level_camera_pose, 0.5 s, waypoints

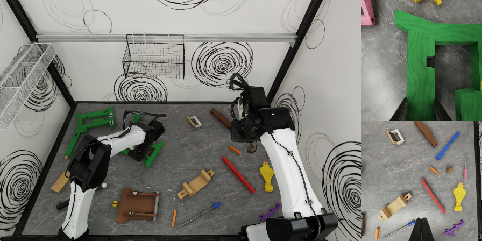R 216 596 431, 0 89 46, 100 0 -1, 0. L -204 861 505, -39 90 20, 42 -2 91, 32. Camera 897, 1 77 64, 100 -1 0
R554649358500589546600500499000 L449715376461590520542498591032

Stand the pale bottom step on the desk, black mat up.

L448718377461590519541499591000
